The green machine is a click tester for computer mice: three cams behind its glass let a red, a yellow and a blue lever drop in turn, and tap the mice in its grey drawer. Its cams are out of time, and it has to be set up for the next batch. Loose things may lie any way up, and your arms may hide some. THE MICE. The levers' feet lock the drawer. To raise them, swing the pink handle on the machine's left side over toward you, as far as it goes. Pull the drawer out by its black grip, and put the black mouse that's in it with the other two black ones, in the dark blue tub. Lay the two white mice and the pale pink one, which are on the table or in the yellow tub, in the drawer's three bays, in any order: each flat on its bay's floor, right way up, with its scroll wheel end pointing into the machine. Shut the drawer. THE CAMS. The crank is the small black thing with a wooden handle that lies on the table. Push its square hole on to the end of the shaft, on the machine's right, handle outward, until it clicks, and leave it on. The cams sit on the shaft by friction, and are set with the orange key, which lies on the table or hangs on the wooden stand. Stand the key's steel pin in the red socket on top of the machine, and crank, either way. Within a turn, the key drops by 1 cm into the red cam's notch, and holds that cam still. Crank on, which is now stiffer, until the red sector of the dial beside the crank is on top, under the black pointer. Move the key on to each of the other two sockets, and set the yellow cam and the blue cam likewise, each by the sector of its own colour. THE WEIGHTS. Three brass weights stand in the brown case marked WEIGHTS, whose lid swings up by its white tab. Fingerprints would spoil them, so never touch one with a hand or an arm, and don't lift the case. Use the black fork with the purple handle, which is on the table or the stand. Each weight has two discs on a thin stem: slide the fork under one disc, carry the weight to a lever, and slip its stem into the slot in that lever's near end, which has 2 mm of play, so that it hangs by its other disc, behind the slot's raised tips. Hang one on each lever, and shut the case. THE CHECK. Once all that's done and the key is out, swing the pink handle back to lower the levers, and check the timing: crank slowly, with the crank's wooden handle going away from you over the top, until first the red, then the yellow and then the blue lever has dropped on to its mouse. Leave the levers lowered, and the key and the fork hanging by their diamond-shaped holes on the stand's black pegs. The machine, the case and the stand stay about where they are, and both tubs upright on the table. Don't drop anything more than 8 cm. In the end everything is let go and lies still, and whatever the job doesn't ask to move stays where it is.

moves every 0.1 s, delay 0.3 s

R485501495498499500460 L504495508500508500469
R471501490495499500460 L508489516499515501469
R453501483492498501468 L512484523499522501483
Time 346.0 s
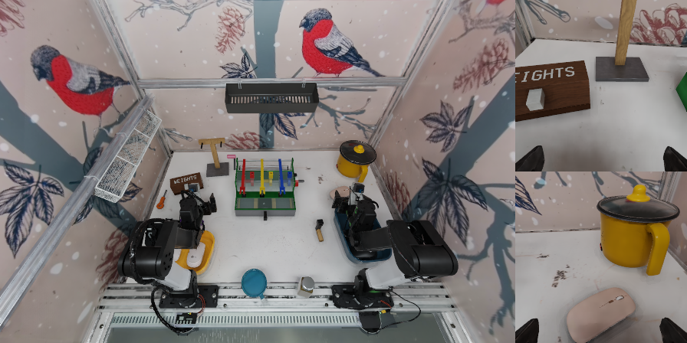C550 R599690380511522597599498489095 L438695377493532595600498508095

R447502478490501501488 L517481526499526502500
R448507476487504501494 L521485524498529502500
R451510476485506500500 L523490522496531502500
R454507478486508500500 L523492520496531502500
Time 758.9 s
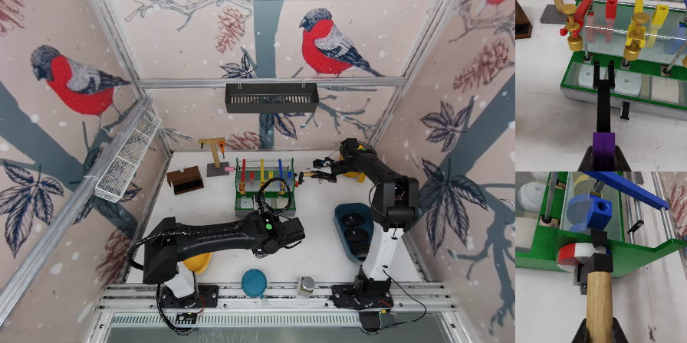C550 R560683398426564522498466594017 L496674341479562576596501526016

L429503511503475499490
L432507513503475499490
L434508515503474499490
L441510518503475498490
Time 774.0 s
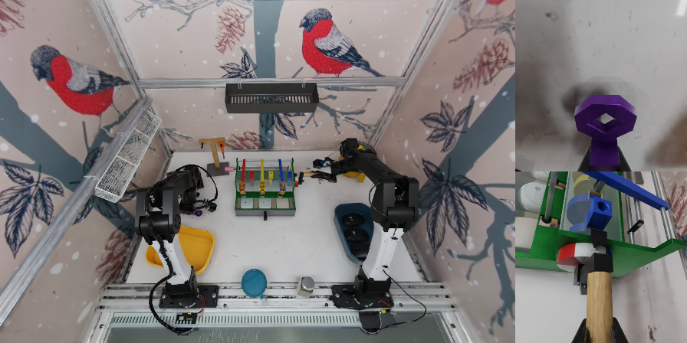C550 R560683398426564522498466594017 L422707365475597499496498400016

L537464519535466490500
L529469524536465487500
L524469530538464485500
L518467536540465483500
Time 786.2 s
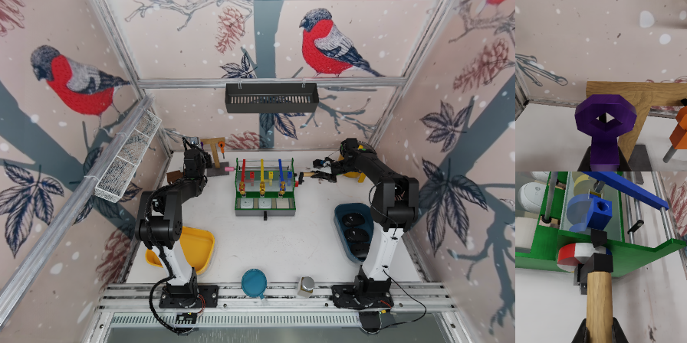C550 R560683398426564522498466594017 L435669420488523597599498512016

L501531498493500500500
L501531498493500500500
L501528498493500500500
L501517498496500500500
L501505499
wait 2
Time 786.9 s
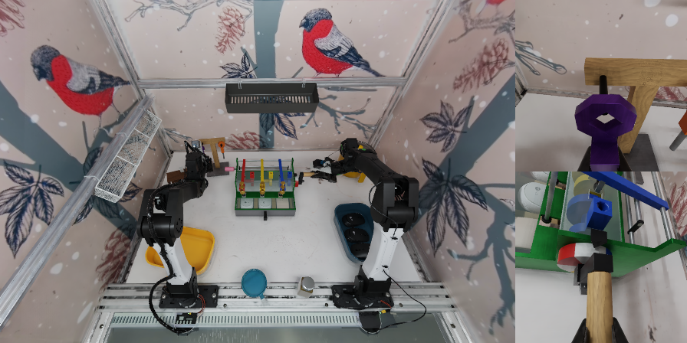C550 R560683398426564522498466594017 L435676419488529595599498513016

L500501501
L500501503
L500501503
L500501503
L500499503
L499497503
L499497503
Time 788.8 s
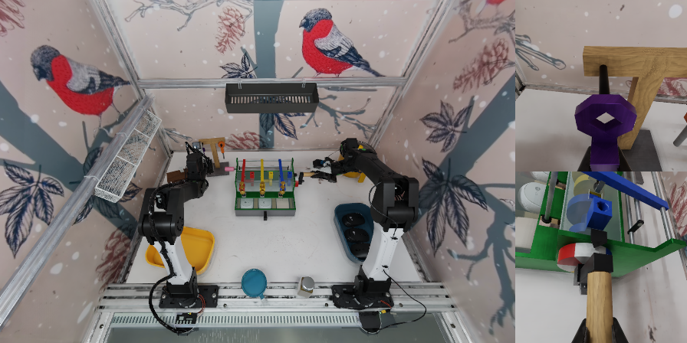C550 R560683398426564522498466594017 L435677420488530595599498513016

L499496501
L500496501
L500496501
L500496501
L499496501
L499496501
L499496501
L500496501
L500496501
L500497501
L499497501
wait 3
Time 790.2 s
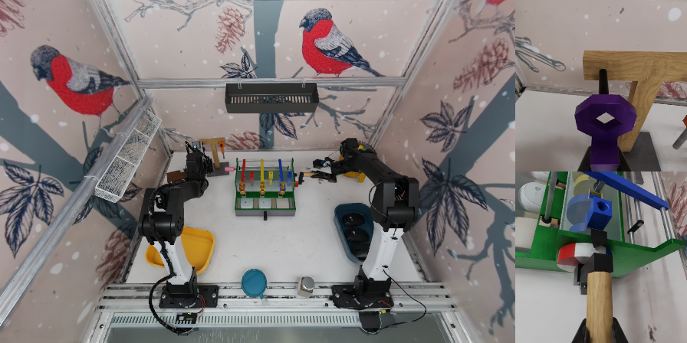C550 R560683398426564522498466594017 L435677420488529595599498513016

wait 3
L500501503
L499501505
L499502506
L499506507
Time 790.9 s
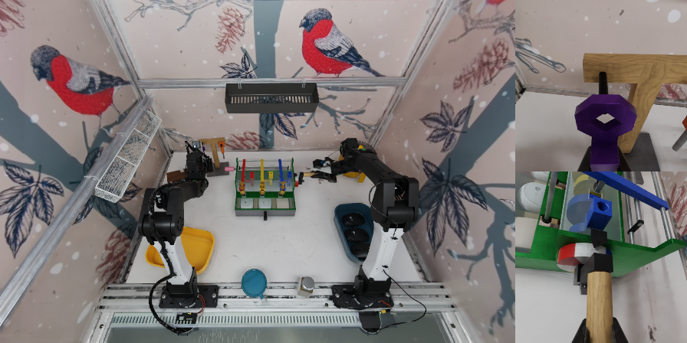C550 R560683398426564522498466594017 L435676421488528595599498513016

L499508508
L499508508
L499508504
L499508501
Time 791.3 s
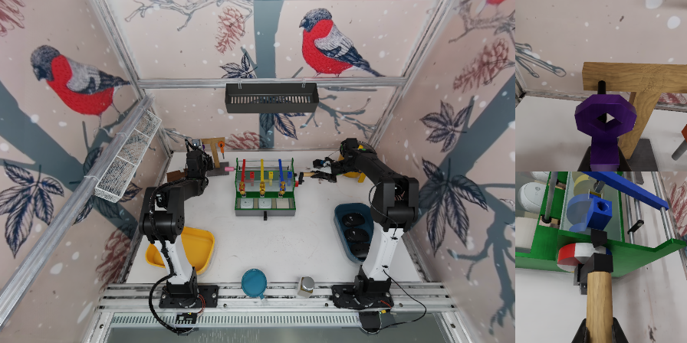C550 R560683398426564522498466594017 L435675423488527595599498513016

L500508500
L500508500
L499508500
L500507500
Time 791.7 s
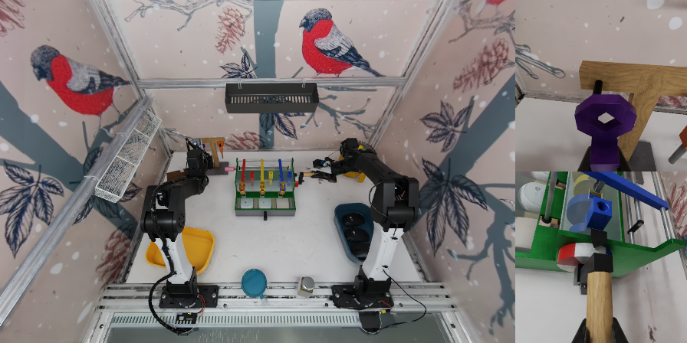C550 R560683398426564522498466594017 L435675424488527595599498513016

L499507500
L500507500
L500508500
L499508500
L500508500
L500508500
L500508500
L500507495
L500506490
L497504485
L496503480
L495497482
L495489487
L496487490503501500500
L498491495
L499494499
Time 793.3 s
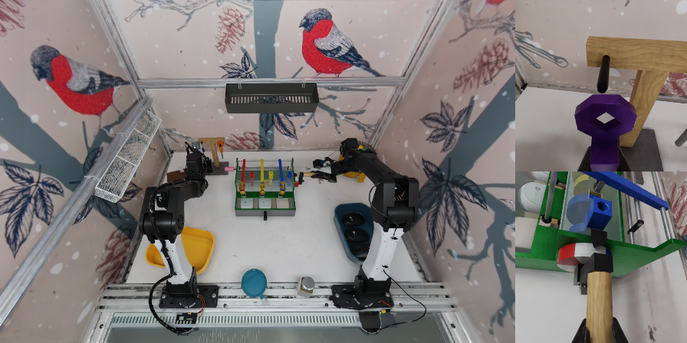C550 R560683398426564522498466594017 L434678420487530594599499514016

L500494502
L500495505
L500495508
L500498509
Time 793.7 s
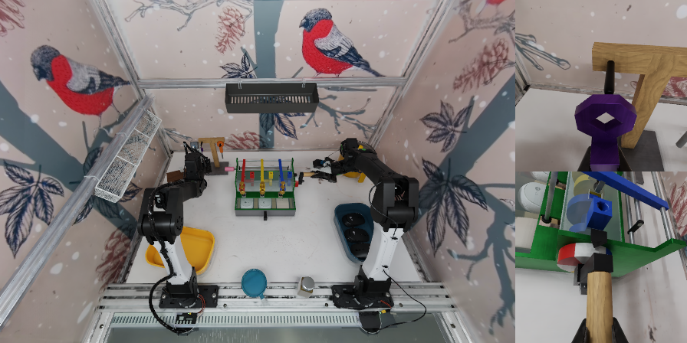C550 R560683398426564522498466594017 L433677420487530595599498514016

L500501507
L500502503
hold
hold
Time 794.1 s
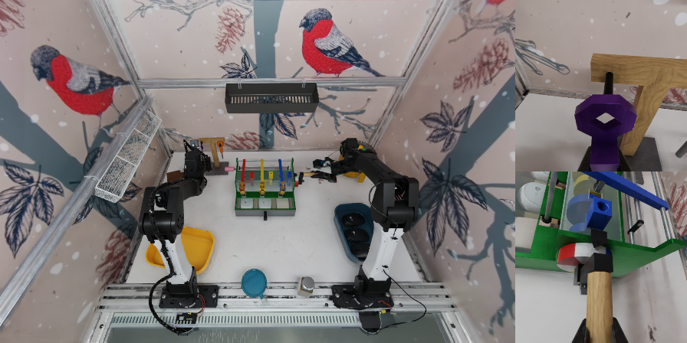C550 R560683398426564522498466594017 L433676422487528595599498514016

hold
L500501502
L500503504500500500500
L500503507
L500502508
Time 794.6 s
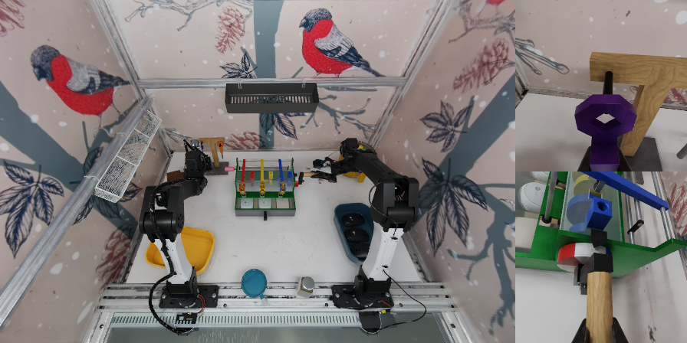C550 R560683398426564522498466594017 L433676423487529595599498514016

L500500506
L500500503
hold
hold
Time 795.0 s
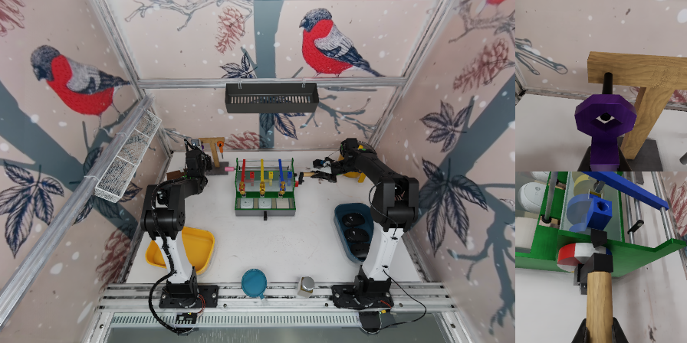C550 R560683398426564522498466594017 L433677425488529595599498514016

hold
L500501504
L500501507
L500501508
L500502508
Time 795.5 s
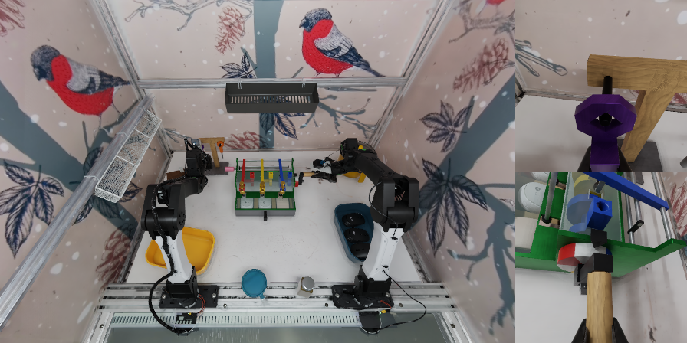C550 R560683398426564522498466594017 L433677425488528595599498514016

L500503507
L500503508
L500503505
L500503502
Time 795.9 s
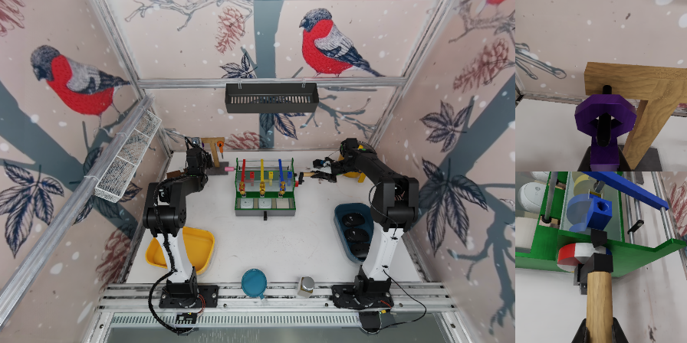C550 R560683398426564522498466594017 L433677428487528595599498514016

L500502500
L500502500
L500502500
L500502500
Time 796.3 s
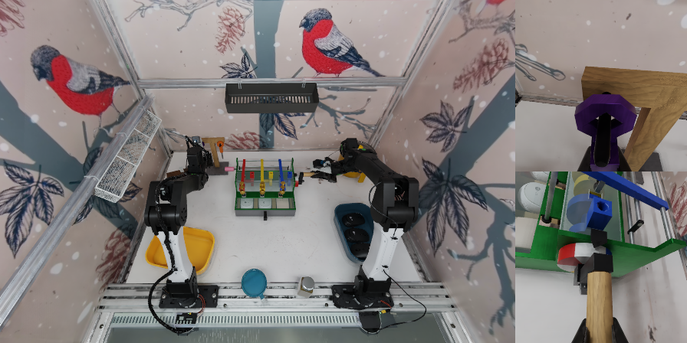C550 R560683398426564522498466594017 L433677430487528595599498514016

L500502499
L500502499
L500502499
L500502499
L500502499
L500502499
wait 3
L500501500500500500528
L500501500500500500528
L500501500500500500518
hold
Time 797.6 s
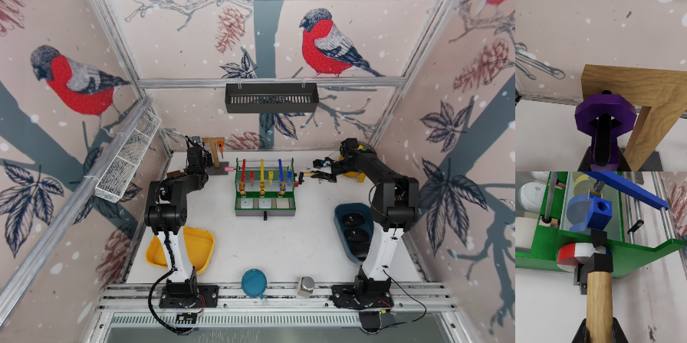C550 R560683398426564522498466594017 L433678430487528595599498514025

hold
hold
hold
hold
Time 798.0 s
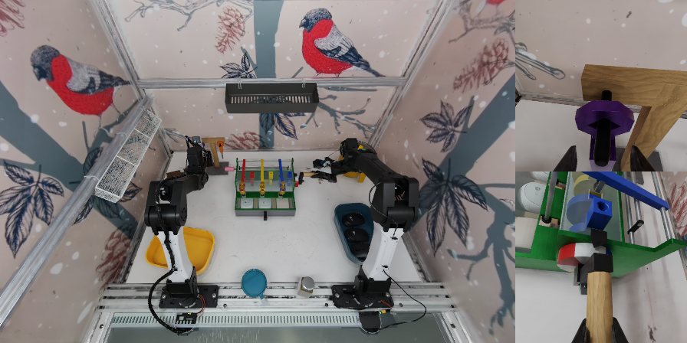C550 R560683398426564522498466594017 L433678430487528595599498514043

L501497490
L501494480
L500484464
L500469453500500500500
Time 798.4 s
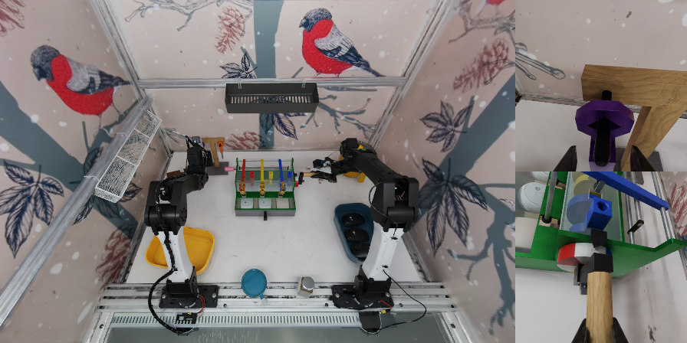C550 R560683398426564522498466594017 L433678429487529595599498514043

L486458459495497498500
L473461468487494497500
L461481479478492495500
L459499484472491494500
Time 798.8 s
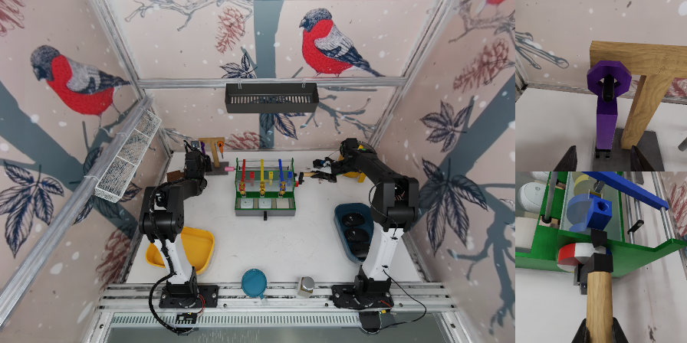C550 R560683398426564522498466594017 L433673419487530594599498514043

L463517487468492493500
L465532490466492492500
L469547492466493491500
L473553491467493491500
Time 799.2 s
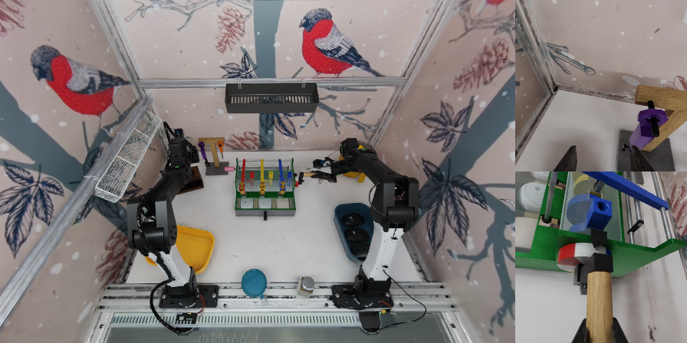C550 R560683398426564522498466594017 L418660417478542588597499525043

L486542487475496493500
L496526486483498495500
L503514485490499496500
L503506490494500497500
